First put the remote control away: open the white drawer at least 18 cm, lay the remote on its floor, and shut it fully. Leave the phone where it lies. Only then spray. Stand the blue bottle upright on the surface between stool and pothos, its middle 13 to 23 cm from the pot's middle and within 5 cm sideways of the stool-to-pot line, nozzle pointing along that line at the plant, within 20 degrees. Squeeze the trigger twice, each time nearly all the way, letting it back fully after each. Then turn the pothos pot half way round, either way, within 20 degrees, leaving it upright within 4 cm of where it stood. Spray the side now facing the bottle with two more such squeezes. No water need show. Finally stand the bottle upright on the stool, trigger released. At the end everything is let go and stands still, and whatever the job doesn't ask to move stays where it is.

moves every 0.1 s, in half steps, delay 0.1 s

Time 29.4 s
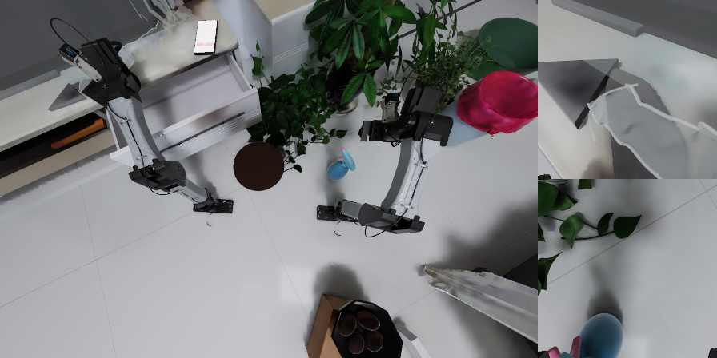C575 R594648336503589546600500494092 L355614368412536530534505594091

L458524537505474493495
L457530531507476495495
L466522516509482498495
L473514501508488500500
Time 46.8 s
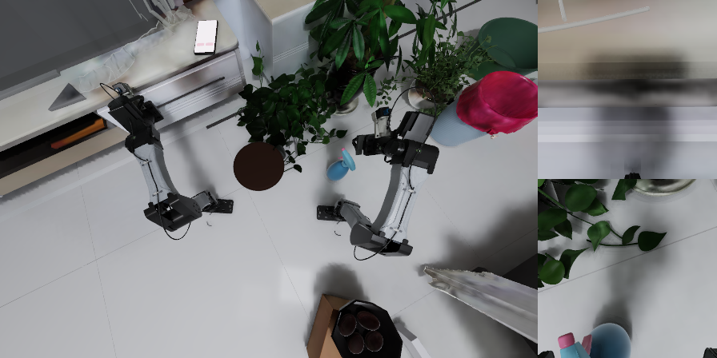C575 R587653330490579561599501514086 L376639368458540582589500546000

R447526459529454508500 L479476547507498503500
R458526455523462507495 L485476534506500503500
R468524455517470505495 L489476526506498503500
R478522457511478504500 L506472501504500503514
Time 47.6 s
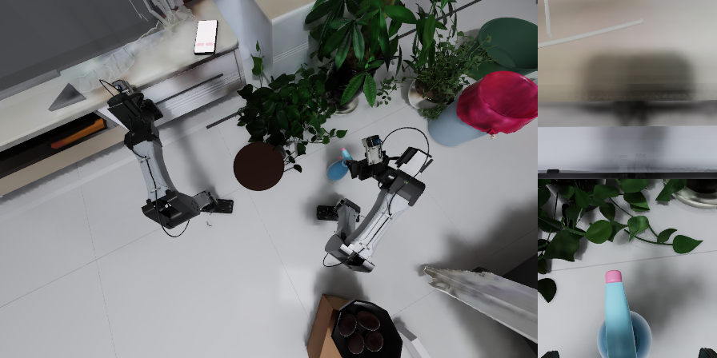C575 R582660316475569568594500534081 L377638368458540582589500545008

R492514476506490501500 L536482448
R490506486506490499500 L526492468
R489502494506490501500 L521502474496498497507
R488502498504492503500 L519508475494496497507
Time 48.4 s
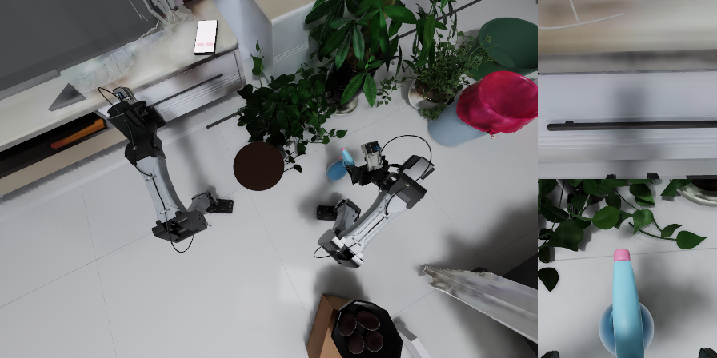C575 R582662312474568568593498538081 L385634357459540582589501545019

R490504498501498506500 L513504484
R492504498501498506500 L513502484
R492504500501498506500 L511502484
R492504500501498506500 L508504489
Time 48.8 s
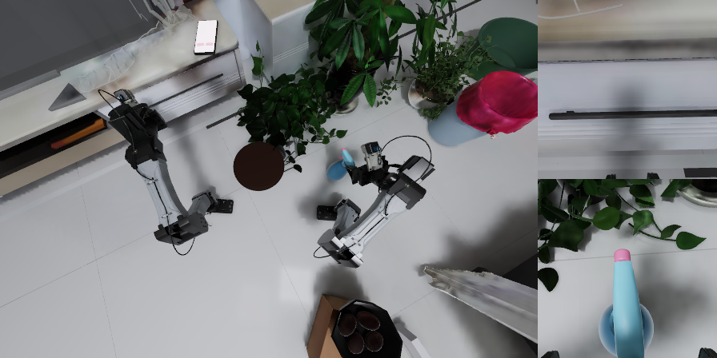C575 R582662312474568569593498538081 L386633355459541582590500545019

R490504500501498506500 L505506495
R492504500501498506500 L505508497497496495500
R492504498501498506500 L503508496497496495500
R492504498 L502506498
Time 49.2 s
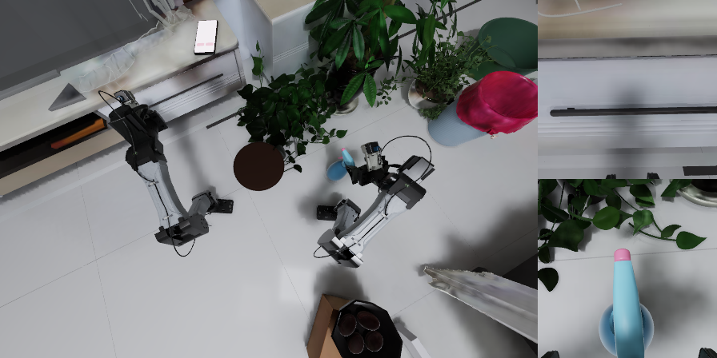C575 R582662312474568569593498538081 L387633354459541582589500545019

R492504500501498506500 L502504498
R492504500501498506500 L502504498
R492504500501498506500 L502504498
R492504500 L502504498
R492504500501498506500 L502504498
R492504500501498506500
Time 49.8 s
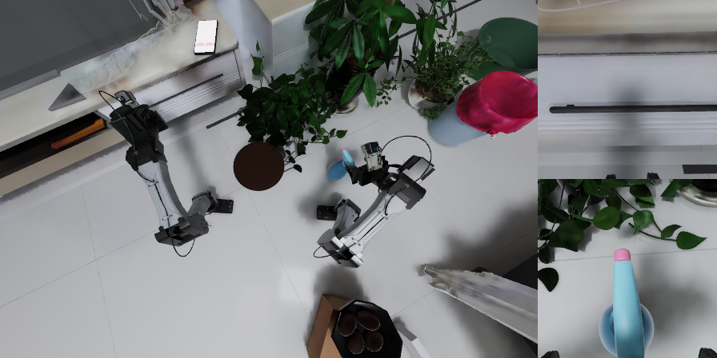C575 R582662312473568569593498538081 L387634354459542581589500545019

R492502498
R494500499
R494502499
R494502499
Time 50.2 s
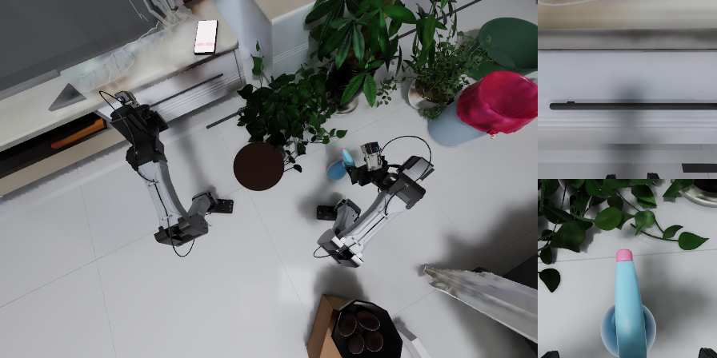C575 R581662312473567569593499538081 L387634353458542581589499546019

R494502499
R494502499
R494502499
R496500499
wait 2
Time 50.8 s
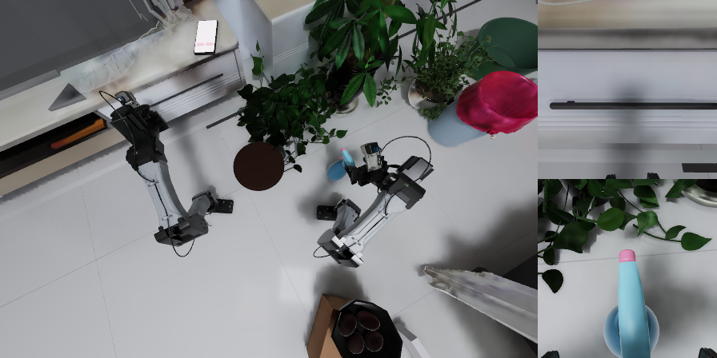C575 R581662312472567569592500538081 L387634353458542580589499546019

hold
R496520509500496500491
R494538521500492498491
R493550527498490500489
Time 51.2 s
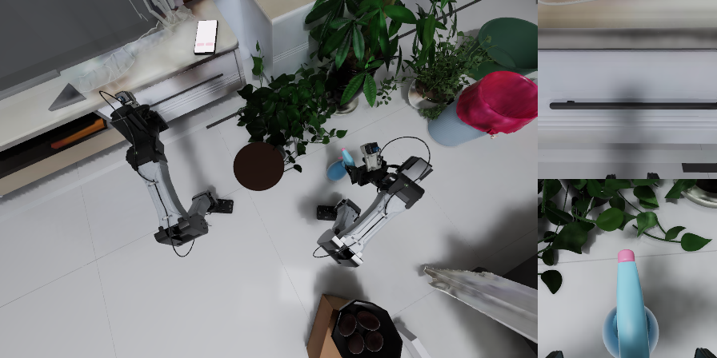C575 R581664313471566569592499539074 L387634353458542580589499546019

R489554526496492501493
R492554523494494501491
R495552517494498501494
R498546512494500501493
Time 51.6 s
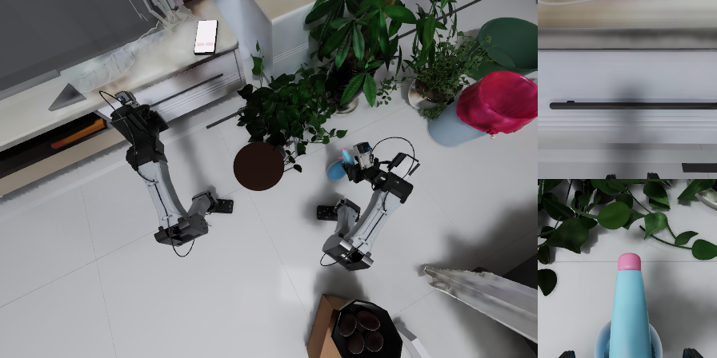C575 R579672318466565568589499546062 L387634353458542580589499546019

R498540510
R499526506
R500514502
R502504502498502498460
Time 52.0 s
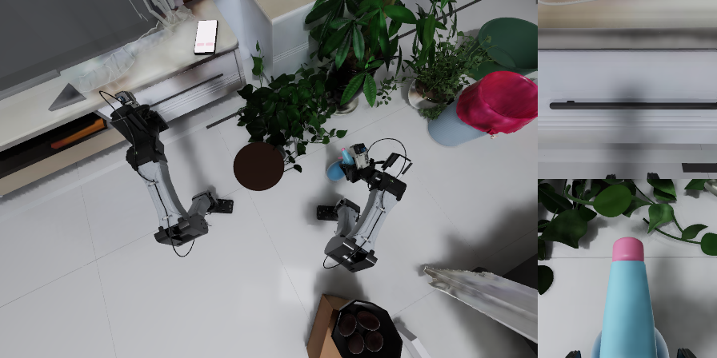C575 R579678319465566566589501546056 L387634353458542580589499546019

R502502502499502496460
R502502502499502496465
R502502502498502498469
R503502505498502498469
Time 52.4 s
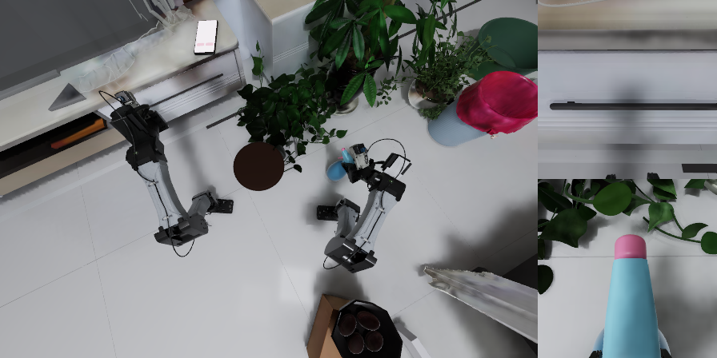C575 R579678319465566566589501546032 L387634353458542581589499546019

R503502505498502498469
R501492504498500498490
R501480506498498498490
R500468508498496498490
R500458510501494496490
R500448512505492495490
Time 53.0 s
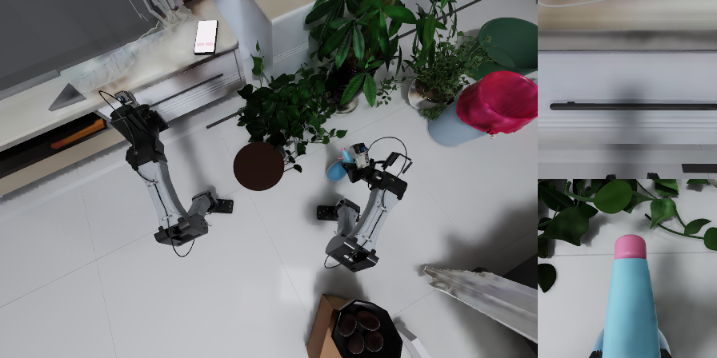C575 R579678319464568564589504545032 L387634353458542581589499546019

R499438516509490494490
R496432520514488492490
R496430520516488493490
R495442515515490495490
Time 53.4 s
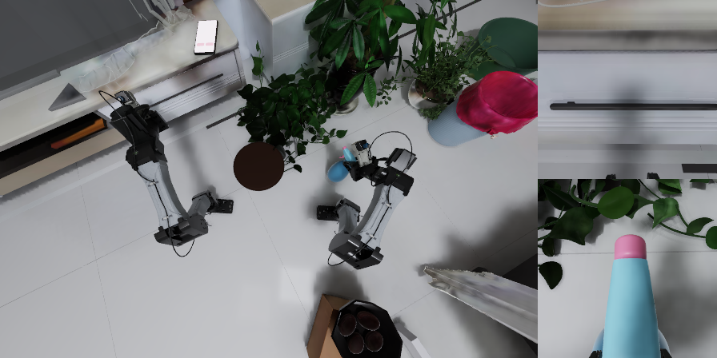C575 R579674319463570561588505547032 L387634353458542581589499546019

R495454515515490495490
R495462513513492496490
R495462513513494498490
R495460513513494498490
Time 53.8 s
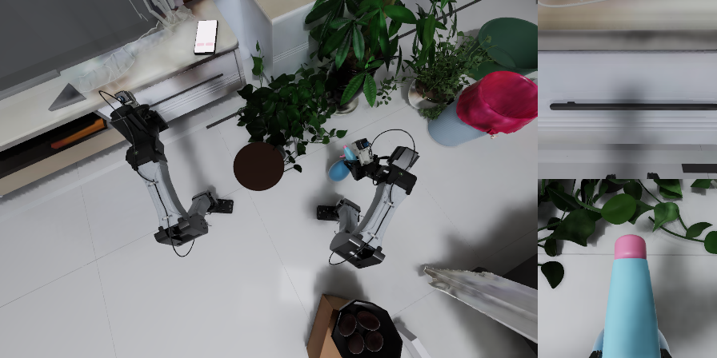C575 R579672319463571560587504549032 L387634353458542581589499546019

R495460515515494497490
R495460515515494497490
R495460515515494497490
R495460515515494497490
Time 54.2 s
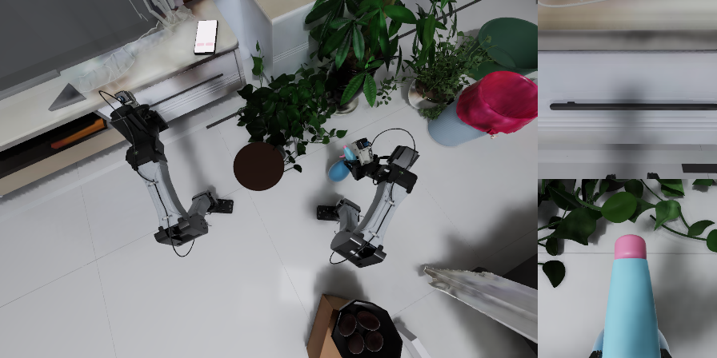C575 R579673319462571560587505549032 L387634353458542581589499546019

R495460515515494497490
R495460515515494497490
R495460515515494497490
R494468511513496498490
R495480507508496500490
R497488504
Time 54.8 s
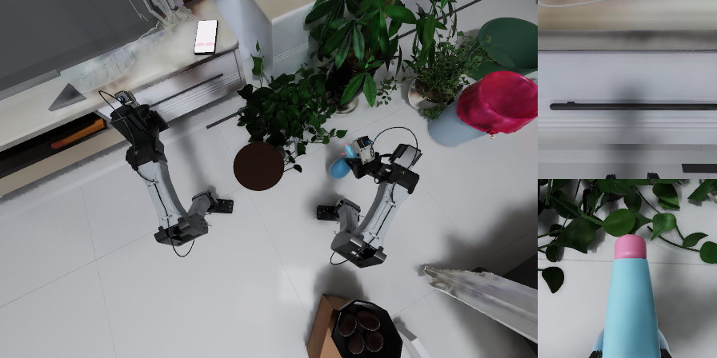C575 R579669320462569562586502550032 L387634353458542581589499546019

R497490504
R497492504
R497494504
R498494502
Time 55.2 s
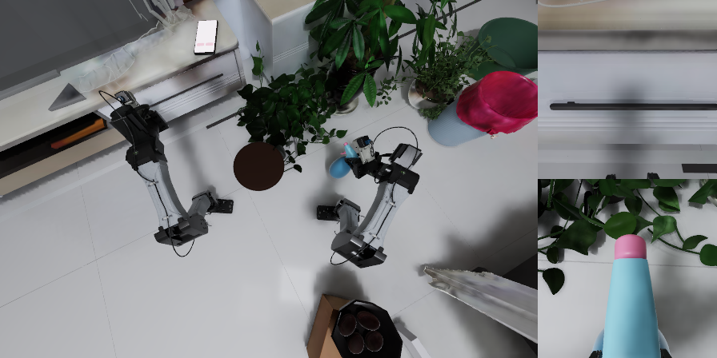C575 R578669320462569562586502551032 L387634353458542581589499546019

R500494502
R500494502
R500494502
R500494502
R500494502
R500494502
R500494502
R500496502
hold
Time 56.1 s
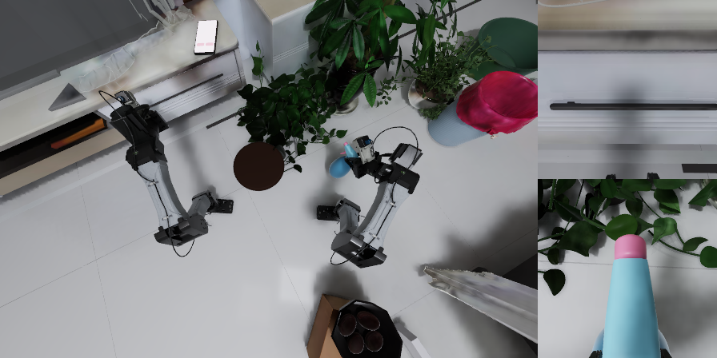C575 R578668321462568562586501551032 L387634353458542581589499546019

hold
R474496517502510500490 L520504502498514502505
R449496533502520500490 L540510504496526501505
R444506528495530507490 L548510503496530501500
R450532519479546514490 L558510503496536501506
R463544532476558510490 L565514502496540501506
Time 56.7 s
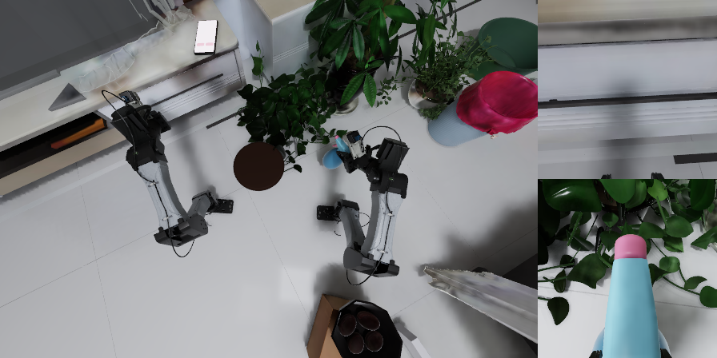C575 R567662326460561568584493554032 L391635354466544583592500539025

R477540536479560504490 L560516503498540502500
R486538542482566501490 L564518504496542501505
R488534551487568495490 L569526503494542501505
R492522551495562495490 L565530502494540501500
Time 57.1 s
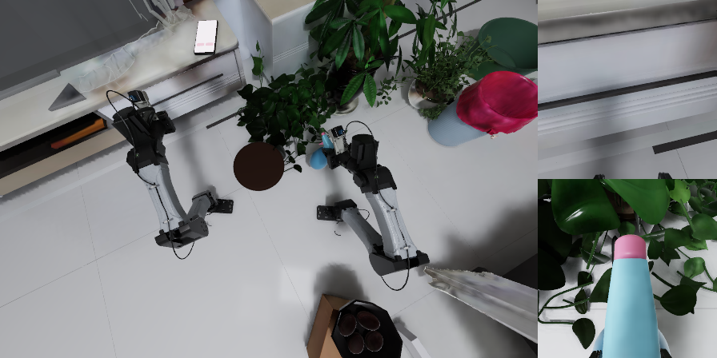C575 R554665330466566567590502544032 L399635355481545587598500522032

R492510553501564494490 L565530500494542501505
R485490558507564493490 L567534499492544500505
R485480556511558494490 L563534500492540500500
R483480556513558494490 L567534503494542499506
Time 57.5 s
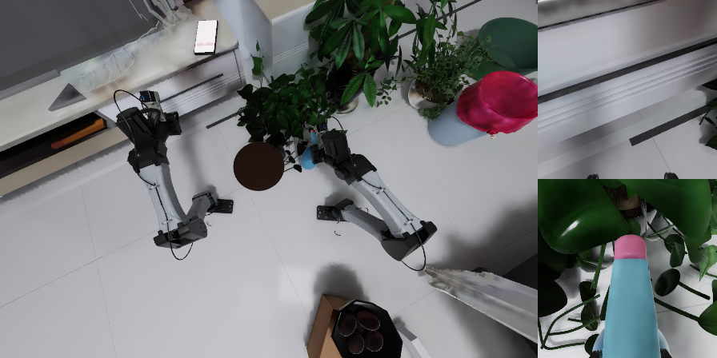C575 R543670335478572566596503528032 L408637355497547588600500503038

R479480555515558495490 L571538503494544499506
R486480550515552495490 L561540502492538498500
R485484548516552493490 L565546502492542498505
R479482547516554493490 L569548503492546498505
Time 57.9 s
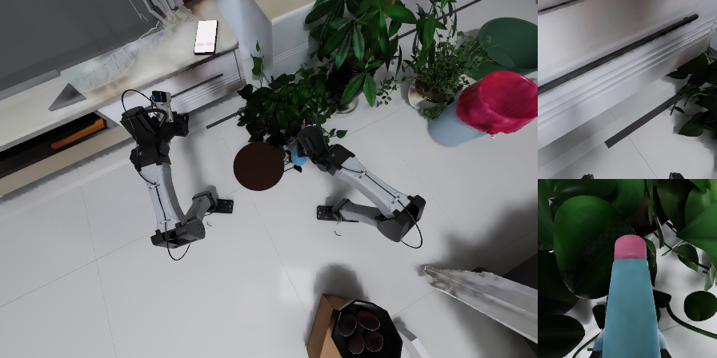C575 R533671341489573568599503513032 L417638356513547587599500485045

R486482542518546493490 L558546503492538498500
R482484541520546494490 L563548502494542497500
R478482543520548492490 L571550503496546497500
R484480540520542492490 L558544503496538497500
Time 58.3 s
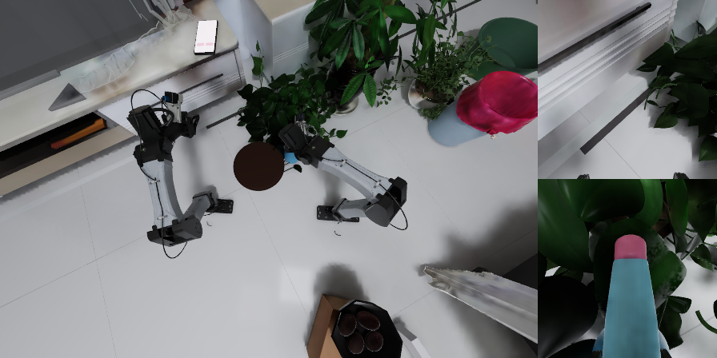C575 R524672345499574567600502499032 L426642357530549582594499466048

R480484539520544492490 L560546503499540496508
R478482541520546490490 L566548505501544496508
R482478541524540490490 L557544501499538496500
R476482542526540493490 L561550502499540496505
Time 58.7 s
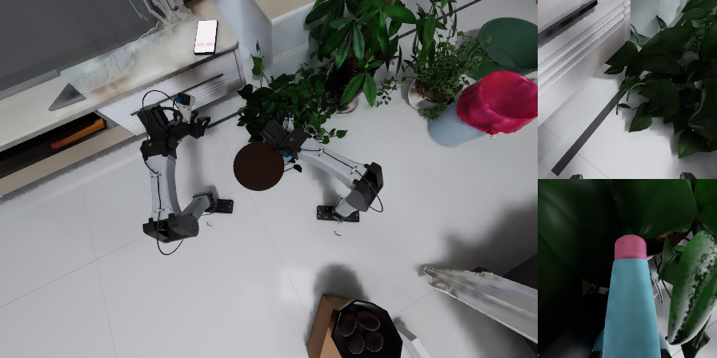C575 R515673349509575565599501485032 L434647359545548575586498449056

R474480542525542488490 L567550503503544494500
R482476541527536489490 L557548499501538494500
R472482541526536491490 L560552497499540494500
R470480541525538488490 L567550499503544494500
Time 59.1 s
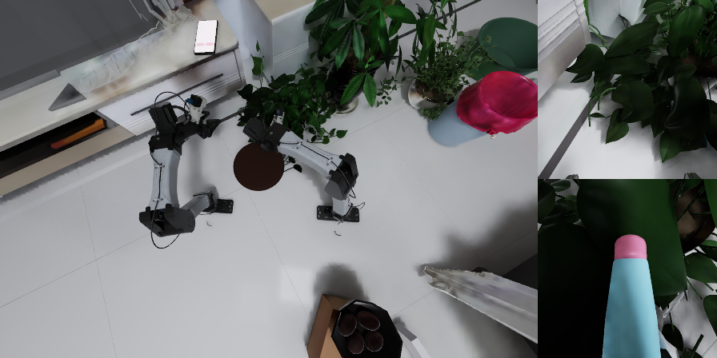C575 R506675352518576562596500472032 L443652361559546566576498435060

R478476543529532489490 L556546496501538494500
R496482534530524492490 L558552495499540494507
R518474524527516489490 L566550496503546494507
R528466522525512485490 L574556496503550493507
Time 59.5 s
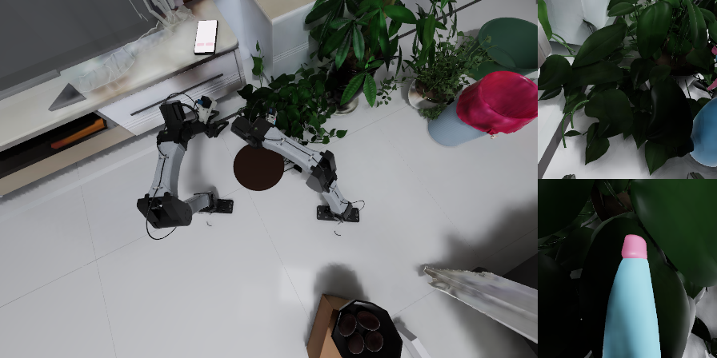C575 R498676355524576560592501462032 L451657363571544555562498422065

R528468524525510485490 L568552495503546493505
R528476522524508482490 L556540493503540493500
R528478522522508480490 L539526489503528494500
R528478522522508480490 L530518492505524495500
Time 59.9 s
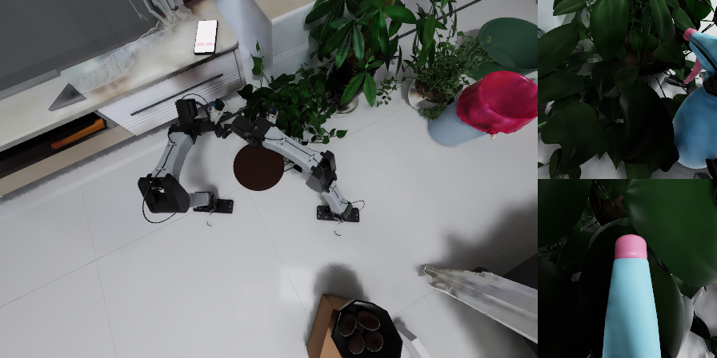C575 R498675355524576560592503460032 L461665364581543539545496411071

R528478522522508480490 L530508494507524493500
R528478522524508480490 L529510497507522493500
R528478522524508480490 L527506499507520493500
R528478522522508480490 L523500498507518493500
